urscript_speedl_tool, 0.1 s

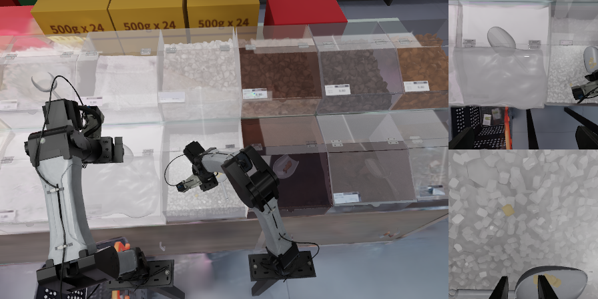R -85 964 471, -10 98 15, -44 -18 88, 28. L -339 618 397, -5 87 48, 100 1 8, 92. Camera 1064, 0 84 55, 100 1 0

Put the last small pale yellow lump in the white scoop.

speedl(in_tool([0.103, -0.032, 0.052, 0.12, 0.09, -0.05]), a=5) # right
rq_move(176) # right
speedl(in_tool([0.000, 0.000, 0.000, 0.00, 0.00, 0.00]), a=5) # left
rq_move(0) # left
